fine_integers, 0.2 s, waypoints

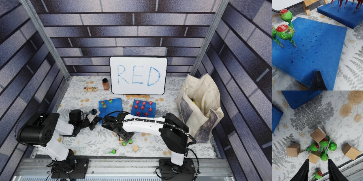R 157 -11 92, 21 -5 -98, -63 -77 -10, 35. L 293 182 30, 55 -67 -50, -79 -61 -5, 0. Camera -142 -76 873, 64 0 -77, 0 -100 0
15739,-1086,9232,-29085,10635,-3399,3520,29282,18152,3033,21499,-11002,12772,0

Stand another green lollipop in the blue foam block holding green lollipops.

15166,-1972,9092,-29598,10964,-3320,3498,28320,18323,1885,21886,-10722,11931,0
